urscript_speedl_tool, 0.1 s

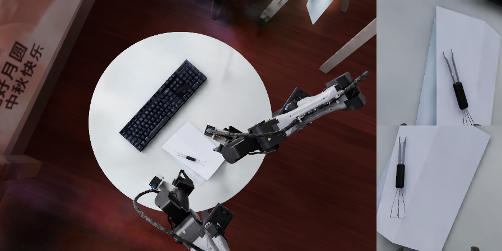R 112 884 29, -49 87 -1, 33 20 92, 50. L -35 919 -98, -7 80 60, 50 -49 72, 49. Camera 1031, 0 99 11, 100 0 0

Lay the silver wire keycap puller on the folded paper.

speedl(in_tool([0.000, 0.000, 0.000, 0.00, 0.00, 0.00]), a=5) # right
rq_move(117) # right
speedl(in_tool([0.004, -0.001, 0.001, 0.00, 0.00, 0.00]), a=5) # left
rq_move(119) # left
